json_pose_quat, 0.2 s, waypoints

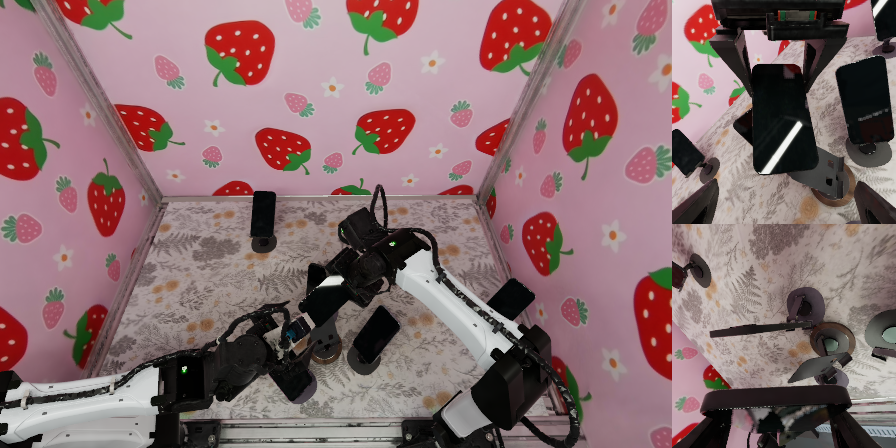R 268 -73 229, 22 40 -89, -59 -68 -44, 72. L 170 20 239, 71 -58 -40, -70 -57 -42, 96. Camera -120 -61 917, 64 0 -77, -1 -100 -1
{"right": {"position": [0.268, -0.073, 0.229], "rotation": [0.229, -0.915, 0.330, -0.036], "gripper": 0.072}, "left": {"position": [0.170, 0.020, 0.239], "rotation": [0.056, 0.699, -0.458, 0.547], "gripper": 0.096}}

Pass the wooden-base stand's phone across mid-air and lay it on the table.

{"right": {"position": [0.266, -0.070, 0.228], "rotation": [0.255, -0.897, 0.362, 0.000], "gripper": 0.030}, "left": {"position": [0.171, 0.017, 0.254], "rotation": [0.060, 0.692, -0.447, 0.564]}}
